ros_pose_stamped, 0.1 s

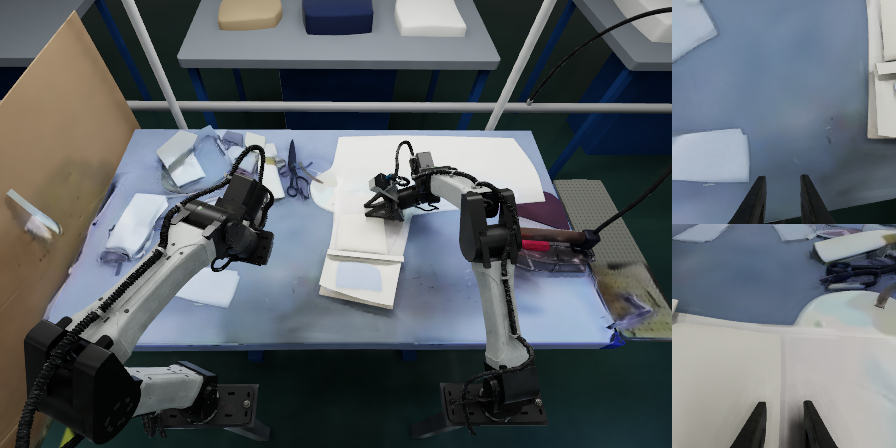R 489 -67 23, -3 90 -44, 100 4 0, 26. L 280 201 159, 37 -5 -93, -22 -98 -3, 24. Camera -105 40 825, 56 -2 -83, -1 -100 1
right_pose: {position: {x: 0.4893, y: -0.0674, z: 0.0232}, orientation: {x: -0.590, y: -0.612, z: -0.367, w: 0.378}}
right_gripper: {position: 0.0261}
left_pose: {position: {x: 0.2803, y: 0.2012, z: 0.1585}, orientation: {x: 0.976, y: -0.110, z: 0.188, w: 0.004}}
left_gripper: {position: 0.0238}

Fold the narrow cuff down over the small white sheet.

right_pose: {position: {x: 0.4837, y: -0.0615, z: 0.0161}, orientation: {x: -0.587, y: -0.608, z: -0.365, w: 0.391}}
right_gripper: {position: 0.0264}
left_pose: {position: {x: 0.2778, y: 0.2047, z: 0.1697}, orientation: {x: 0.971, y: -0.125, z: 0.202, w: 0.018}}
left_gripper: {position: 0.0240}
